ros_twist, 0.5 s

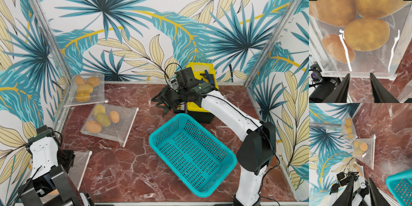R 398 39 244, 24 75 -61, -20 -58 -79, 29. L 152 410 80, -5 0 -100, 99 -11 -5, 43. Camera -118 68 875, 63 -3 -78, -1 -100 3

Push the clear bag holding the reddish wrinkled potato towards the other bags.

right_twist: {linear: {x: 0.000, y: 0.000, z: 0.000}, angular: {x: 0.00, y: 0.00, z: 0.00}}
right_gripper: {position: 0.030}
left_twist: {linear: {x: 0.001, y: 0.000, z: 0.008}, angular: {x: -0.01, y: -0.01, z: 0.01}}
left_gripper: {position: 0.000}
